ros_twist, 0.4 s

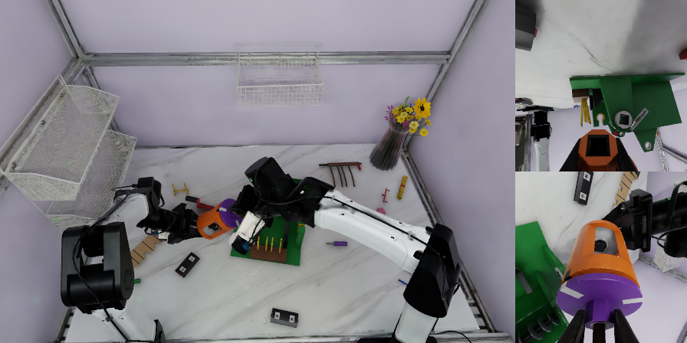R 297 98 224, 33 60 -73, 16 72 67, 24. L 311 207 101, 9 -76 -65, 99 2 12, 26. Camera -116 60 878, 64 -2 -77, -2 -100 0

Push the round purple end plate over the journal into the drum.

right_twist: {linear: {x: 0.003, y: 0.005, z: 0.000}, angular: {x: 0.01, y: -0.02, z: -0.02}}
right_gripper: {position: 0.000}
left_twist: {linear: {x: 0.000, y: 0.000, z: 0.000}, angular: {x: 0.00, y: 0.01, z: 0.01}}
left_gripper: {position: 0.000}
